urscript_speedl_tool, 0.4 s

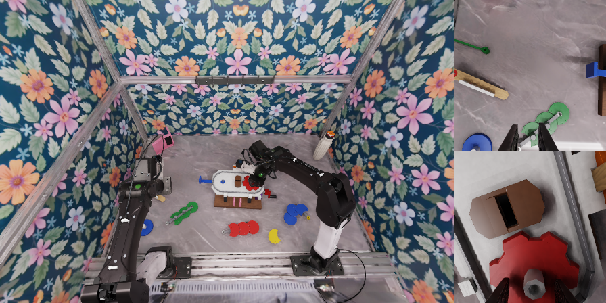R 124 773 456, -25 96 11, 42 0 91, 41. L -260 675 382, -2 83 56, 100 -1 5, 20. Camera 883, 0 77 64, 100 0 0

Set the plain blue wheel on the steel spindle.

speedl(in_tool([0.008, -0.005, -0.081, 0.00, 0.00, 0.00]), a=5) # right
rq_move(142) # right
speedl(in_tool([-0.160, -0.136, 0.052, 0.53, -0.30, -1.20]), a=5) # left
rq_move(151) # left
